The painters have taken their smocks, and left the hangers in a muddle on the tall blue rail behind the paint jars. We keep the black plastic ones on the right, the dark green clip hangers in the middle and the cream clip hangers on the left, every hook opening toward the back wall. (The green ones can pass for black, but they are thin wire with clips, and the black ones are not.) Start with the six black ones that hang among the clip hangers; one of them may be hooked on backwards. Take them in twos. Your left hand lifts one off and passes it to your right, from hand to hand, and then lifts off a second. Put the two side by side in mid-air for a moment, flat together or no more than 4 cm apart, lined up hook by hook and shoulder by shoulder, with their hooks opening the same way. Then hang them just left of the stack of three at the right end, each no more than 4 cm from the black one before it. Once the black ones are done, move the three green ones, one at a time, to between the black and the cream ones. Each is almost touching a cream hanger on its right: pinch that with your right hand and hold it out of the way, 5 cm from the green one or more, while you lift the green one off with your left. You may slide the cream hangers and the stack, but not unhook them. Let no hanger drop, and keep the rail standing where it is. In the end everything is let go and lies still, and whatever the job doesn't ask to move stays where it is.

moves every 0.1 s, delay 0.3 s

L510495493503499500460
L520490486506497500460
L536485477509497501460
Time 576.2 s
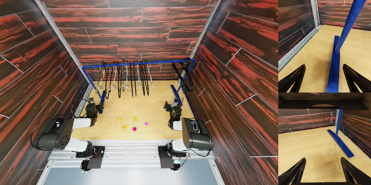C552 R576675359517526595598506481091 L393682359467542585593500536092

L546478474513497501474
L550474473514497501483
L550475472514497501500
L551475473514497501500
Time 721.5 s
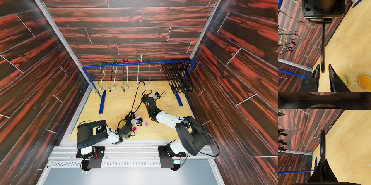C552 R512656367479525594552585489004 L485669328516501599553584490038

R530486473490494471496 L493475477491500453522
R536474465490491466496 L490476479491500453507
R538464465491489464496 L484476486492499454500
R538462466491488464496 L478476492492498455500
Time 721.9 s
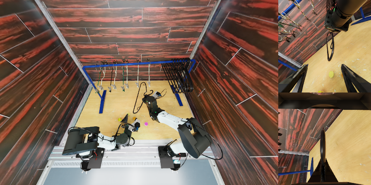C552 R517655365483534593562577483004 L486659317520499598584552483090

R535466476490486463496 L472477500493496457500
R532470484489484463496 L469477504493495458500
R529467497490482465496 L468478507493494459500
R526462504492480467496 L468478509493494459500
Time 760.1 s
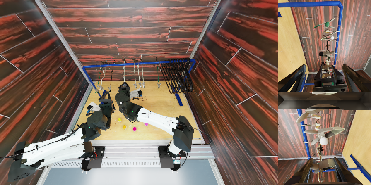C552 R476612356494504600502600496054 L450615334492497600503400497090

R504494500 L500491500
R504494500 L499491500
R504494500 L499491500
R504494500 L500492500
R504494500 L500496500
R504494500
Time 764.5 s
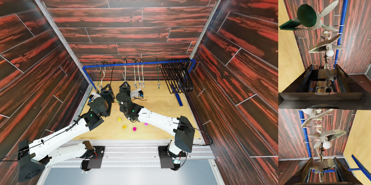C552 R477611356494503600500600497054 L449610350493498600501400499053

L498487499502500498490
L498487499503500497490
L498487499503500497490
L498487499503500497490
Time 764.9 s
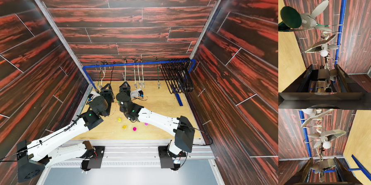C552 R477611356494503600500600497054 L449609350493500600504400500053

L498487499503500497490
L498487499502500497490
L498489499502500498490
L498494499
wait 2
L500502500
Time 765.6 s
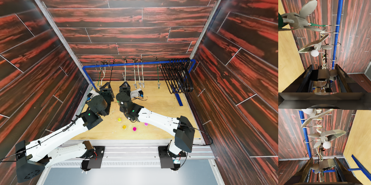C552 R477611356494503600500600497054 L449606349494498600501400498053

L500502500
L500502500
L500502500
L500502500
L500502500
L500502500
L500502500
L500496495499499501490
L499490490498499502490
L498482486
L497475484500498500490
L496482480500497501490
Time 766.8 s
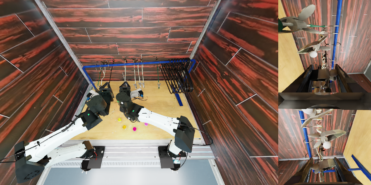C552 R477611356494503600500600497054 L448606349494499600503400499053

L496493478499495503490
L495499471499494502490
L495498465500494500490
L497510467501496497490
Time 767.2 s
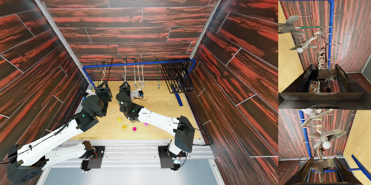C552 R477611356494503600500600497054 L448599343494498600502400498053

L498522474502497496490
L501539488501498497490
L504545498501499498490
L504546501
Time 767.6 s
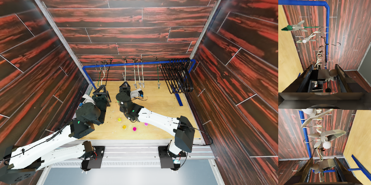C552 R477611356494503600500600497054 L448598334494496600499400496053

R500500500499501500490 L504545501501500497490
R500500500499501500537 L503543500502500496490
R500501501499501499537 L503543500502500496490
R500504499499500499525 L503543499502500496490
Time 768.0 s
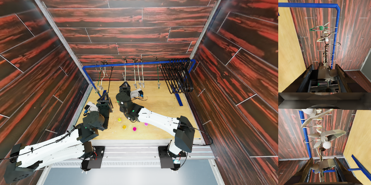C552 R477611356495503600500600497054 L449614332493496600500400496053

R500506496 L503542498502500495490
R504506483499502498500 L505539498503500494490
R509506471499505498500 L507538498503499494490
R511507452499504497500 L521530499502499495490
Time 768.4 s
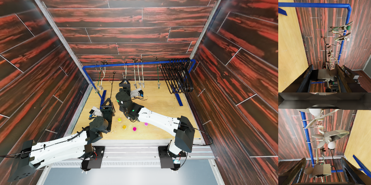C552 R477610356495502600498600498089 L449629332493496600500400496053

R513506441499502497500 L532523500501498497490
R532507456498498495500 L543513501500499499490
R551506476497495494500 L548505503500499500490
R568507492497495493500 L552499504500499500490
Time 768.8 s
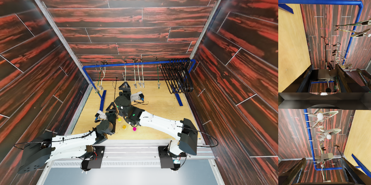C552 R479609343496502600498600498089 L455643333494497600501400497053

R571507497497493494500 L555502503499499502490
R566512497495491493500 L560506503499499503490
R559518496494489491500 L564509503498500504490
R554520496493486491500 L566510503498500505490
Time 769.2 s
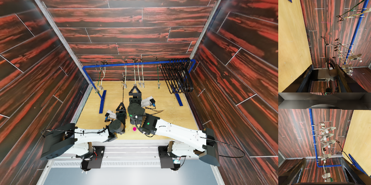C552 R501605337496502600497600498089 L472643335495497600501400497053

R549523495492484491500 L567510503498500505490
R547517495493483493500 L567512503498500506490
R544512494494483495500 L568515503497500508490
R535510496495483495500 L567515503497500509490
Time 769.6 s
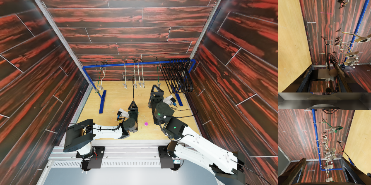C552 R528602336493501600496600499089 L494642338496497600500400497053

R526508497496482496500 L567514503497501510490
R516509503496485497500 L550493501497501510490
R514506505497490498500 L534473500497500509490
R504502504499493498500 L516458498497500508490
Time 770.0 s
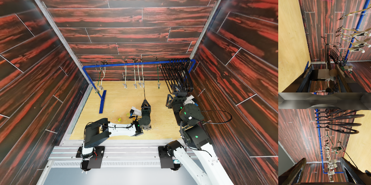C552 R552600334494500600496600500089 L516642341498497600499400497053

R501501505500497498500 L507451498498499507490
R496501505 L501453496498499508490
R497501505 L498448495498499507490
R497501505 L499447495498499507490
